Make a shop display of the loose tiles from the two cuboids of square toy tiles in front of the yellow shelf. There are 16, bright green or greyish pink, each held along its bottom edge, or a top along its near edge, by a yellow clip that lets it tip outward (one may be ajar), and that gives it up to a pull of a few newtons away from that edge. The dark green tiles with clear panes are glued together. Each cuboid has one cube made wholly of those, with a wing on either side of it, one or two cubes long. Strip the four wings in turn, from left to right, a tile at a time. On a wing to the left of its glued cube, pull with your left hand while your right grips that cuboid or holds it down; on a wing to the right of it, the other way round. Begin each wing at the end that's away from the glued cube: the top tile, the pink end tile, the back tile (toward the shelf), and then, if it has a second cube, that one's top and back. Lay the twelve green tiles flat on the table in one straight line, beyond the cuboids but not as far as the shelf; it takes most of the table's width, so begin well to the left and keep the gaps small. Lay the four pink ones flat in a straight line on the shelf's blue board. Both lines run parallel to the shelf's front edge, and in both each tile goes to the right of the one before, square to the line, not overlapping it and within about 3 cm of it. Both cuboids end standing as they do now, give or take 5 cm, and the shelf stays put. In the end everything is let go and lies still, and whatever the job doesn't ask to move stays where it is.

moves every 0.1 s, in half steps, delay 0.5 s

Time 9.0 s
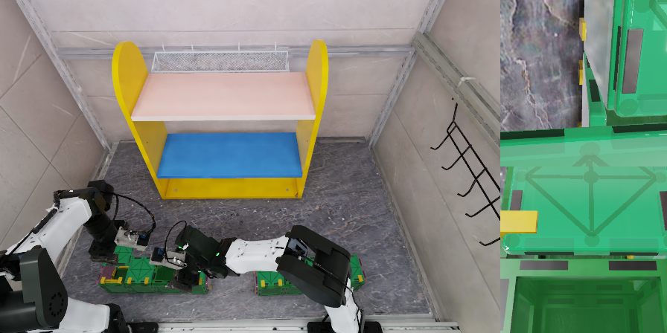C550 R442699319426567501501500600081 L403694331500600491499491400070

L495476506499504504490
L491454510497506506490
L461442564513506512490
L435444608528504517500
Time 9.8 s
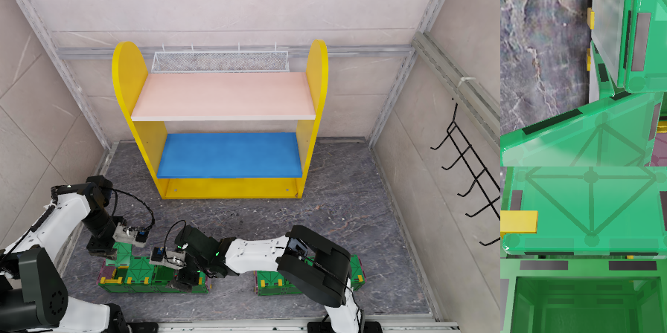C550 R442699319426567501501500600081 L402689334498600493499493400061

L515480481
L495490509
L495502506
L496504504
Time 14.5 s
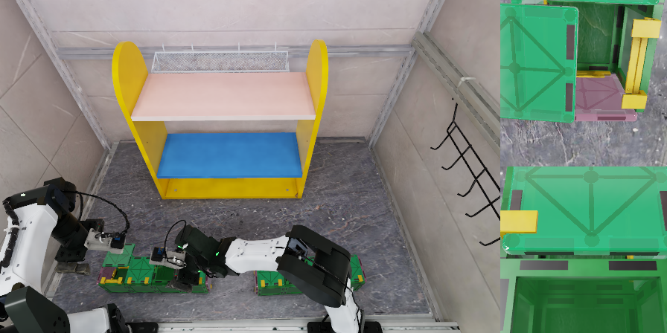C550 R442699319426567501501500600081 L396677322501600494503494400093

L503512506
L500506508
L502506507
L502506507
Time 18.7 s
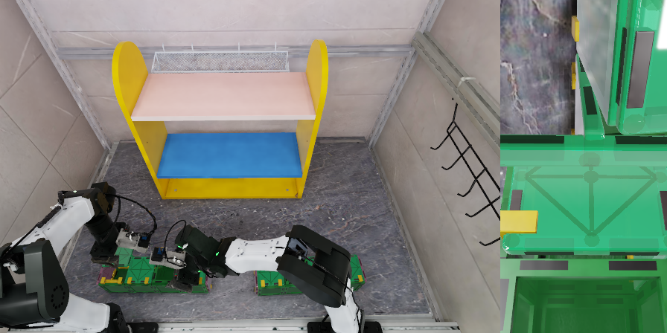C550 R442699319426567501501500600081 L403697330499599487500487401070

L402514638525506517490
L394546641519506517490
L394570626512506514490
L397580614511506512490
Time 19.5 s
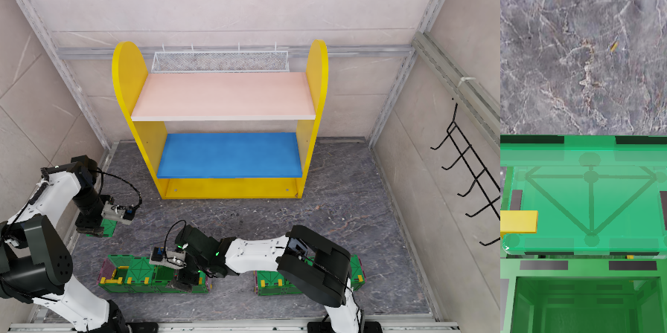C550 R442699319426567501501500600081 L387689350489599499501499400070

L473550518507502504490
L483544504501502501490
L489530501
L490518502
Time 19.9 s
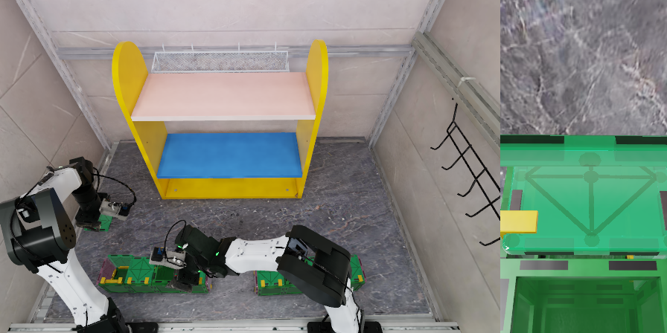C550 R442699319426567501501500600081 L373706363486599498501498400070

L493510505
L494506503
L494506503
L496506502
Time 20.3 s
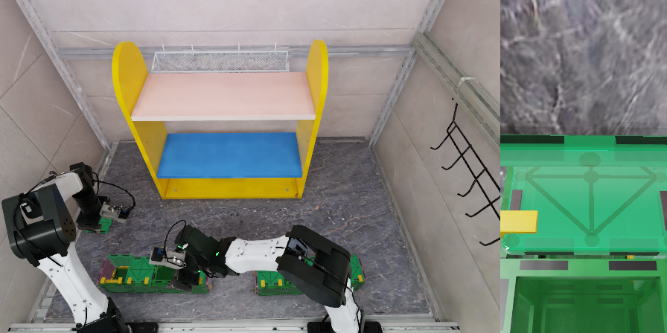C550 R442699319426567501501500600081 L369713365486599499501499400070

L497506500
L499504499
hold
hold
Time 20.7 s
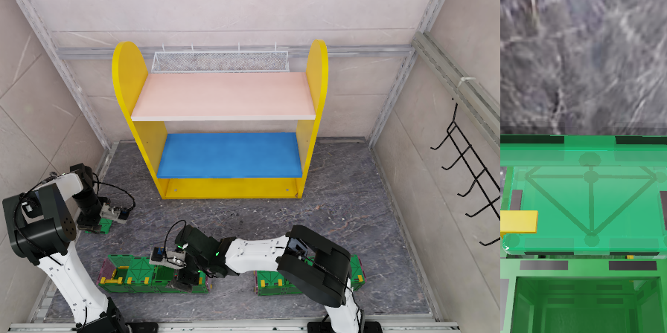C550 R442699319426567501501500600081 L369714366485599500501500400070

hold
hold
L500500500500500500525
L500500500500500500525
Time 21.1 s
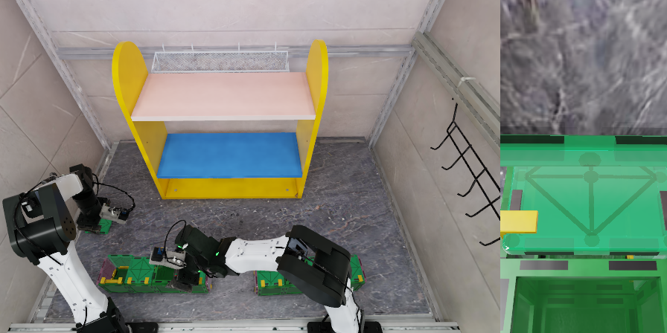C550 R442699319426567501501500600081 L368715366485599500500500400070

L500500500500500500517
hold
hold
hold
L504466493
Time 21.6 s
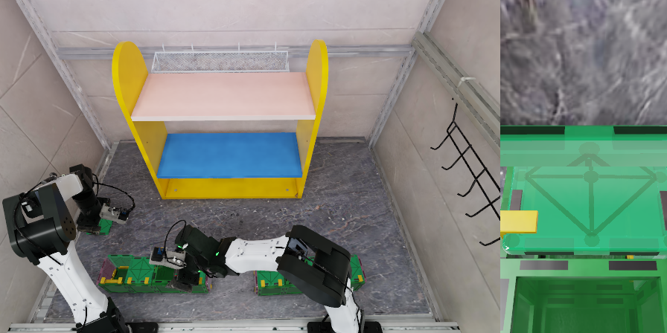C550 R442699319426567501501500600081 L368715366485599500500500400085

L506432487499500499500
L514406488503484494500
L514380496510470492500
L524380470515438487500
L539394433513412480500
L552410398510392474500
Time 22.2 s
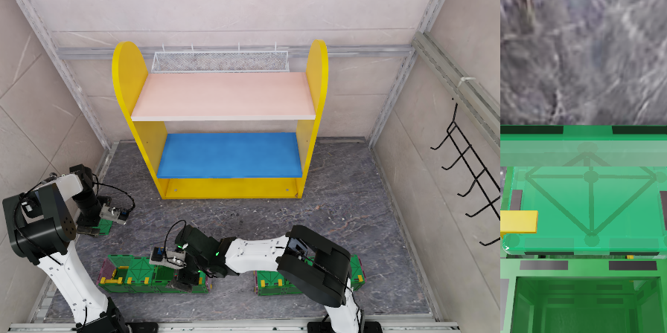C550 R442699319426567501501500600081 L368715365486599499500499400093

L559420387508380470500
L564428388506376470500
L567434393506372470500
L571452394500374470500
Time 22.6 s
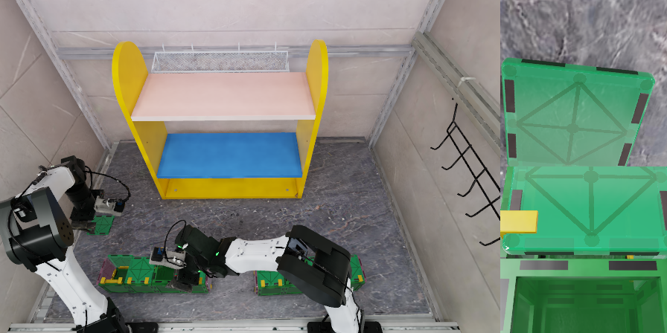C550 R442699319426567501501500600081 L369702363488599500516502401093

L575466393496374469500
L571488400491388471500
L566504409489400474500
L549524439492428482500
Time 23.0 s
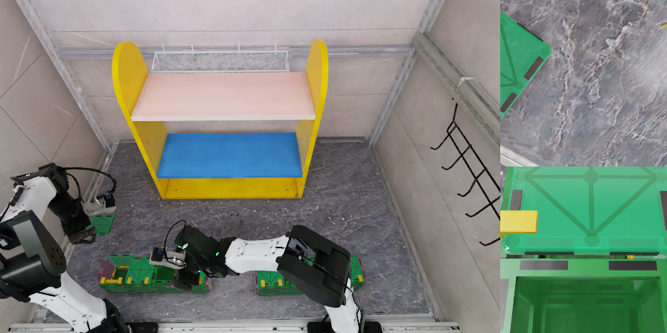C550 R442699319426567501501500600081 L375690345499600501566501425093

L535538467498452490500
L524548492504474496500
L515552508508486500500
L509546508507492498500
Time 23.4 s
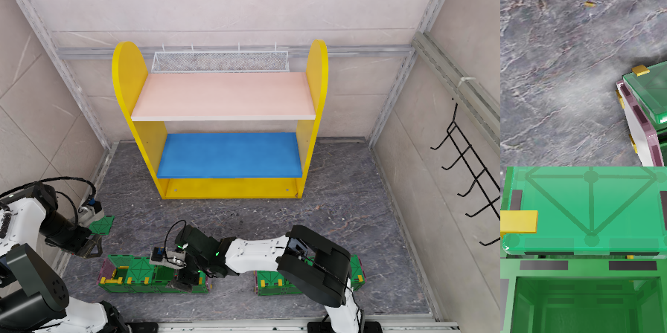C550 R442699319426567501501500600081 L383686330509600501594492468093

L504538504504494496500
L503522506504496496500
L502510507
L502500510506498500500
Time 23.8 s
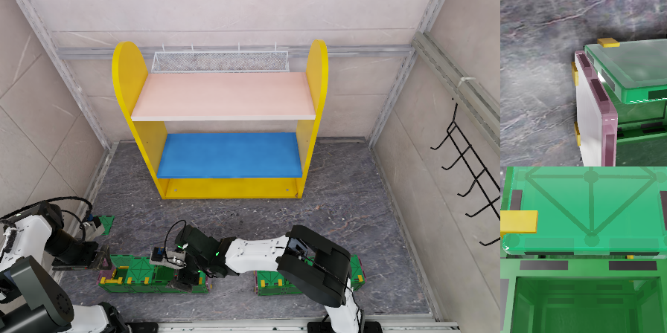C550 R442699319426567501501500600081 L390695319516599497599484497093

L503498508
L505498507
L506498505
L506496505
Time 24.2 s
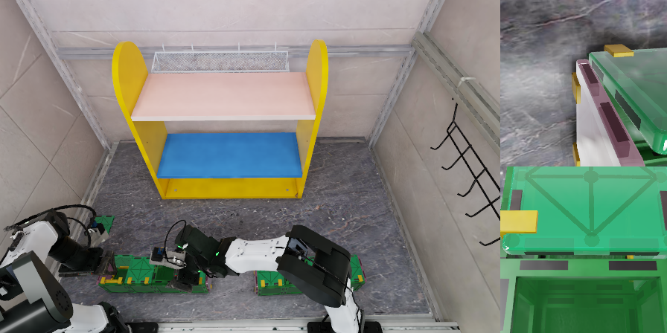C550 R442699319426567501501500600081 L391701318517599497599483499093

L504496504
L503496503
hold
hold
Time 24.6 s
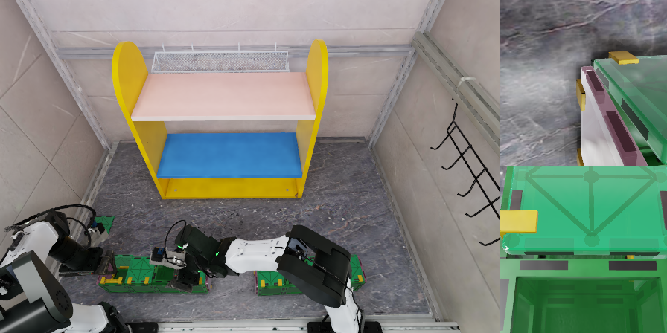C550 R442699319426567501501500600081 L390701319516599498599484499093

hold
hold
hold
hold
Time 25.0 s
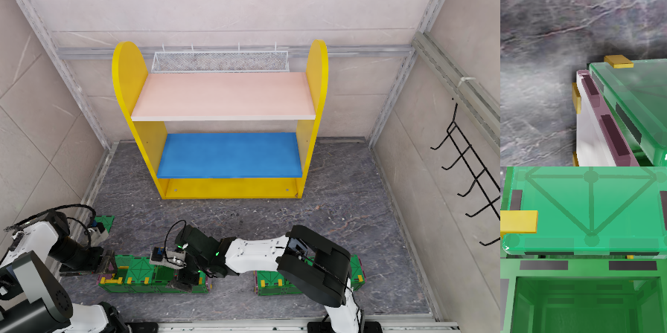C550 R442699319426567501501500600081 L391701319517598499598483499093

L501500499499500499460
L501500499499500499460
L501500499500500500460
L501500499500500500460
L501500499499500499460
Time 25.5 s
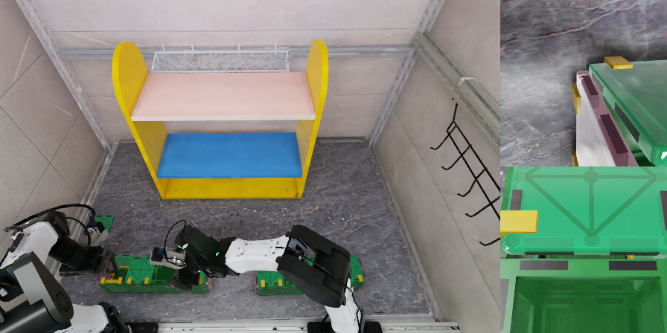C550 R442699319426567501501500600081 L391701320517599499599483500093

L501500499499500499476
L499500499500500500494
hold
hold
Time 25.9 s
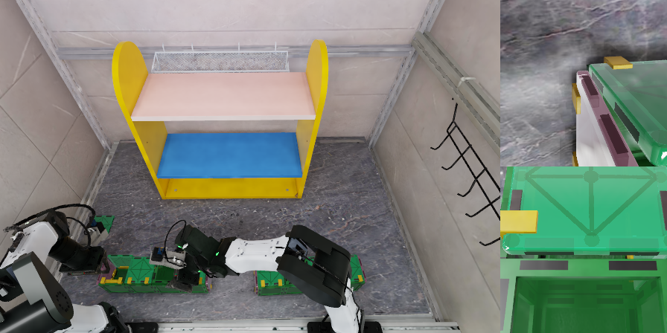C550 R442699319426567501501500600081 L391701320517599499599483500035

hold
R508514497498500496490
R515530495497502489490
R536558490493502478490 L499494501
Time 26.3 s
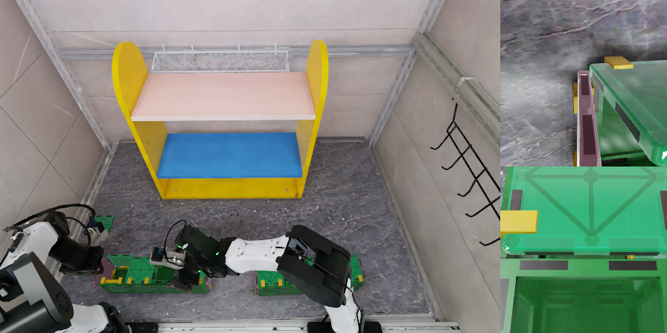C550 R442699319426567500501500600081 L391701320517599499599483500006

R554584485490504467490 L497490503
R561594483488504462490 L496482504501502501496
R567600482487504458490 L493474507
R567600482488504460490 L492466506
R566600481488504460490 L492462506
R554584485490504467490 L493462505
R543570488492504474490 L493464502
R521532495495502487490 L494470497500500500496
R499496501501500501490 L494476497
L493482499
L493488502
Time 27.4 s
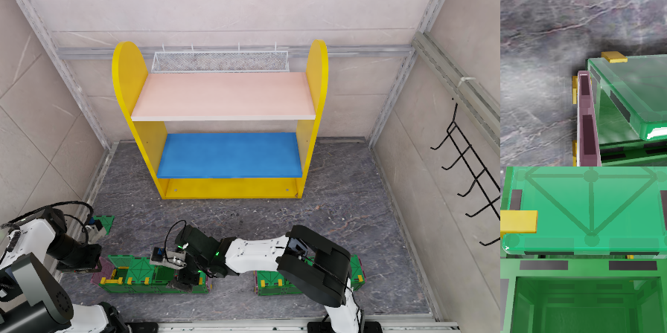C550 R442699319426568500501500600081 L390698320517598499598483500006

L492490503
L492490506
L490490508
L492492506
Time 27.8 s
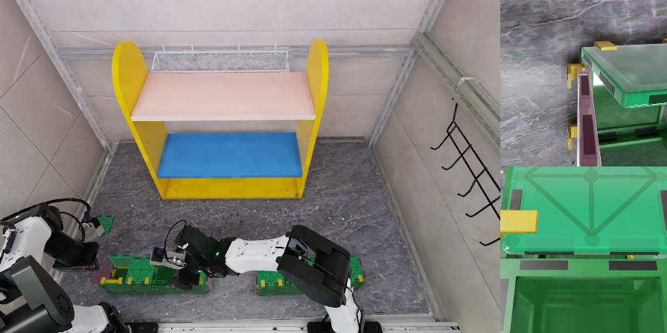C550 R442699319426568500501500600081 L390694319518598498598482500006

L493496505
L496498502
hold
hold
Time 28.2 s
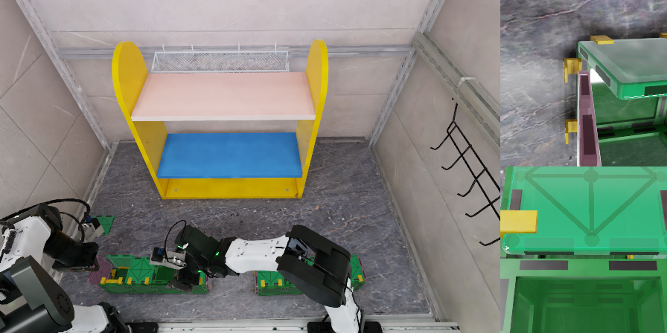C550 R442699319426568500501500600081 L391693319519598498598481500006

hold
hold
L471486496496504504496
L446472491492506509496
